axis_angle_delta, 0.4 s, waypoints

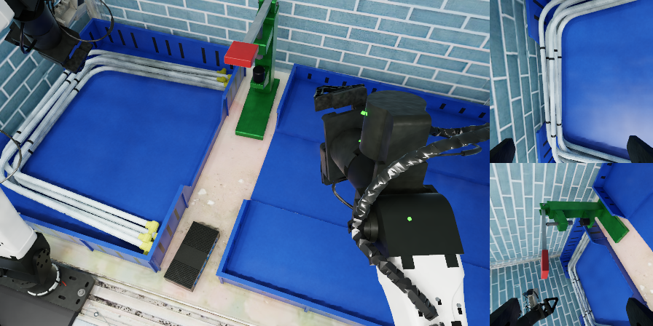R 310 -169 349, 78 44 -44, -34 -29 -89, 94. L 387 389 269, 31 33 -89, -2 -94 -35, 93. Camera -63 -160 800, 50 17 -85, 29 -96 -1

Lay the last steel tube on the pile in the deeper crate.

done
